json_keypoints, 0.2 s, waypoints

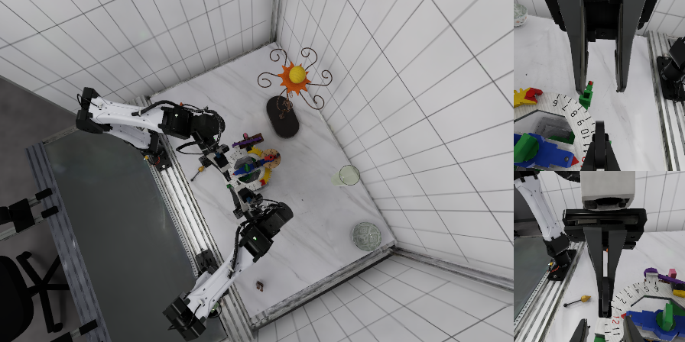R 262 -52 260, -16 96 -22, 98 13 -13, 29. L 252 10 237, 5 -85 -52, -98 -13 12, 7. Camera 297 -149 976, 8 16 -98, 89 -45 0
{"right": {"points": [281.5, -166.9, 287.2, 238.2, -54.9, 263.4, 286.1, -48.3, 256.9]}, "left": {"points": [245.9, 112.1, 299.7, 239.0, 7.9, 239.1, 265.3, 11.5, 235.8]}}

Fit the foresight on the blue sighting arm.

{"right": {"points": [283.9, -155.5, 289.9, 241.6, -43.3, 264.9, 289.5, -37.2, 259.0]}, "left": {"points": [245.3, 111.9, 298.6, 241.4, 8.3, 237.3, 261.0, 11.0, 234.9]}}
